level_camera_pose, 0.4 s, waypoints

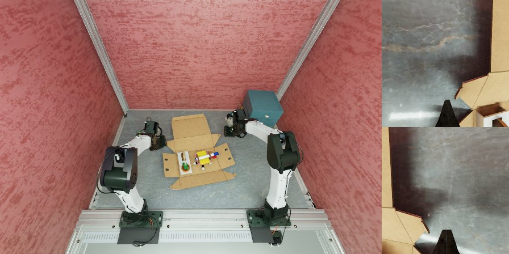R 239 805 606, -31 87 38, 95 26 18, 0. L -162 806 521, 21 87 44, 94 -30 16, 0. Camera 869, 1 77 64, 100 -2 0
R560701401469587538595526518000 L460701380521587544594470516000

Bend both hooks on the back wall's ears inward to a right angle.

R560701401469588537595525519000 L457702381516587547595473518000
